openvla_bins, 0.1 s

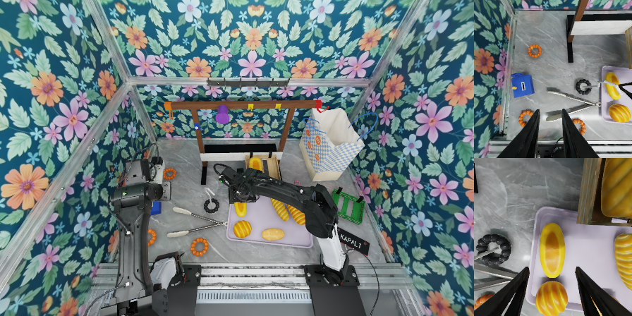R 19 182 887, -4 39 92, 100 -5 7, 70. L -273 117 729, -1 8 100, 100 1 1, 31. Camera 901, 1 -63 -78

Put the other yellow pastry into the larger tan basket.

128 128 128 128 128 128 191 128 128 128 128 128 128 84
